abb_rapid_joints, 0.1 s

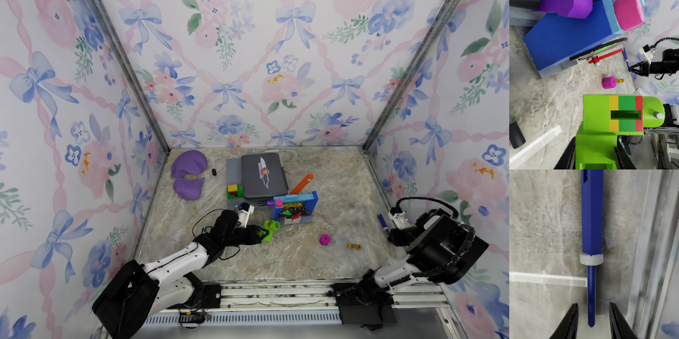R joints -52 92 46 -36 -11 -56, 197 -502 24, 23 2 -97, 8 -100 0, 30. L joints -39 63 20 13 29 -46, 192 48 126, 28 -85 -45, -31 -52 80, 30. Camera -116 85 900, 62 -1 -78, -1 -100 0
T_ROB_R: MoveAbsJ [-51.9,91.7,46.2,-36.0,-11.1,-56.0], vmax, fine, tool0;
T_ROB_R: g_MoveTo 30.4;
T_ROB_L: MoveAbsJ [-38.6,63.5,19.7,12.8,29.0,-46.0], vmax, fine, tool0;
T_ROB_L: g_MoveTo 30.0;

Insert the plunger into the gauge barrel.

T_ROB_R: MoveAbsJ [-51.9,91.8,45.0,-34.7,-11.4,-55.9], vmax, fine, tool0;
T_ROB_L: g_MoveTo 16.2;
